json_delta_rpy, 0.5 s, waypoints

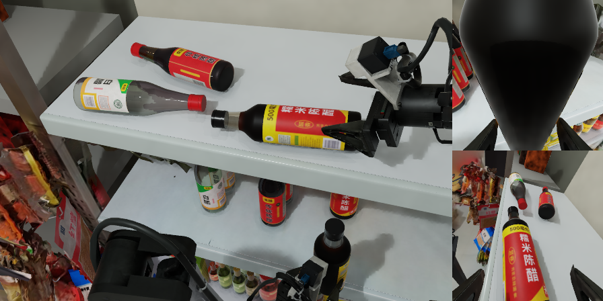R 238 -97 463, 42 86 -29, 90 -34 28, 92. L 142 -89 116, 83 -54 -14, -55 -84 -1, 59. Camera -251 -21 867, 69 15 -71, 11 -99 -11

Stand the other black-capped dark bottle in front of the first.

{"right": {"position": {"x": 5.4, "y": 0.6, "z": -11.6}, "rotation": {"roll": 1.3, "pitch": 4.6, "yaw": 0.5}, "grip": 0.99}, "left": {"position": {"x": 0.5, "y": -5.4, "z": 22.9}, "rotation": {"roll": -3.9, "pitch": -0.5, "yaw": 0.7}, "grip": 0.21}}
